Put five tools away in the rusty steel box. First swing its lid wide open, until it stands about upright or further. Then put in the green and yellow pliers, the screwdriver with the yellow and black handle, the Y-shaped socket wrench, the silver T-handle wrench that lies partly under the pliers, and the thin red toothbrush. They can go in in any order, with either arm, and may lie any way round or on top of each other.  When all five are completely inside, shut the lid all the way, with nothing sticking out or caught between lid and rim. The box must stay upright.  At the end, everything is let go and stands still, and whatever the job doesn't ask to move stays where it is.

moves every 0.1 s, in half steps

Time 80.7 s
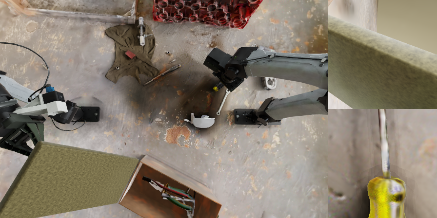C581 R568676310526594522566499425065 L434587235567505426504400497000

R507528507
R506518506
R501508504
R500502503
hold
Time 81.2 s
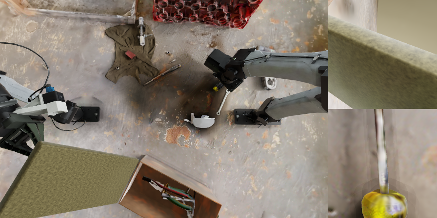C581 R569680310527594521566498425065 L434587235567505426504400497000

R497500503
R497500503
R497500503
hold
R499500501500500500460
R499500501500500500460
R499500501500500500460
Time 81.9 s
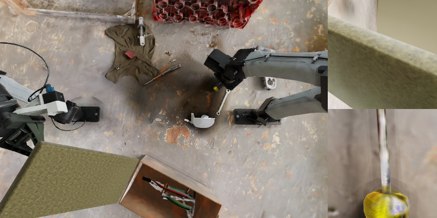C581 R569680311526594521566498425030 L434587235567505426504400497000

R499498501500500500471
R499498501500500500471
R499498501500500500471
R499486501
R499474501
R493438502501498501490
R483402503506494506490
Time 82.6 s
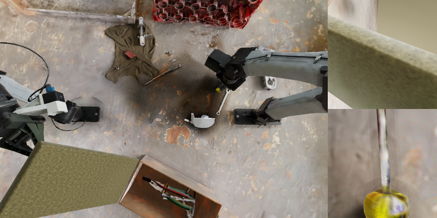C581 R571676308531593518566492425030 L434587235567505426504400497000

R452380484512472514490
R433378457512452517490
R419392428510434515490
R415402415510426515490
R415406407509422514490
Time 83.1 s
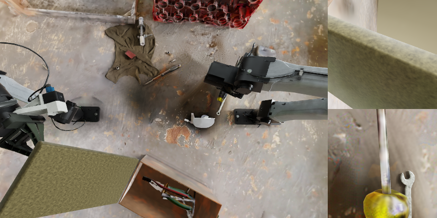C581 R559656295517594530590498457030 L434587235567505426504400497000

R418406404507422515490
R416404403507422515490
R419404400507422515490
R420408393507420515490
R420416387509420511490
